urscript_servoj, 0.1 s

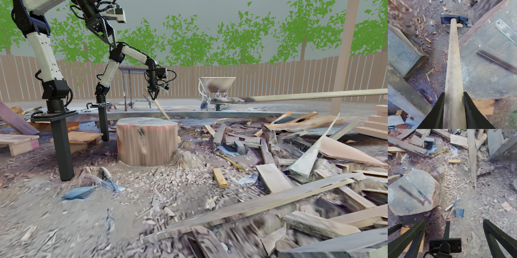R joints -14 77 99 -83 -5 -12, 278 -323 588, 48 -2 -88, -2 -100 2, 94. L joints -10 120 94 -63 -1 2, 397 205 333, 1 1 -100, -20 -98 -1, 29. Camera 523 -1158 404, 12 97 -22, 99 -12 0
servoj([-0.2366, 1.3489, 1.7213, -1.4531, -0.0888, -0.2035]) # right
rq_move(0) # right
servoj([-0.1720, 2.0999, 1.6458, -1.1073, -0.0135, 0.0307]) # left
rq_move(177) # left

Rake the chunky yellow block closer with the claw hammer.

servoj([-0.2505, 1.8577, 1.3637, -0.7197, -0.1110, -0.1226]) # left
rq_move(255) # left
